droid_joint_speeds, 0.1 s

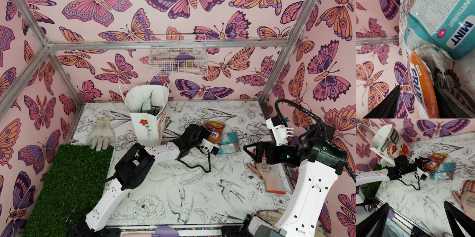R joints -34 66 83 -90 -49 -35, 223 -303 315, 59 52 -62, 30 -85 -42, 94. L joints -48 144 104 16 2 91, 457 -197 55, 59 -69 -42, -27 32 -91, 59. Camera -112 -30 898, 63 -1 -78, -2 -100 0

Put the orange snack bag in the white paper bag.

[0.00, 0.00, 0.00, 0.00, 0.00, 0.00, 0.00, 0.00, -0.01, -0.05, 0.07, 0.00, 0.00, 0.37]
